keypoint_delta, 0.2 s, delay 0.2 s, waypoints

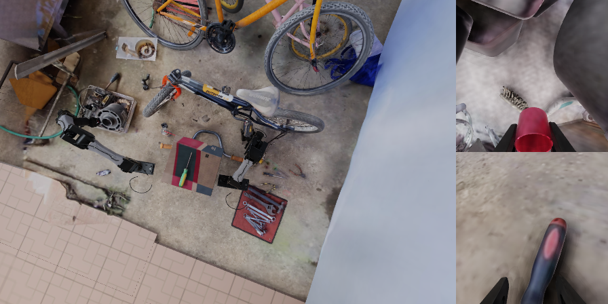R 134 1423 283, -31 59 74, 95 17 26, 50. L -934 1380 340, 35 89 29, 91 -26 -32, 32. Camera 1445, 1 100 8, 100 -1 0

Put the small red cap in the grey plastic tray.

R503501501500500502510502500 L505507504467511508526494487
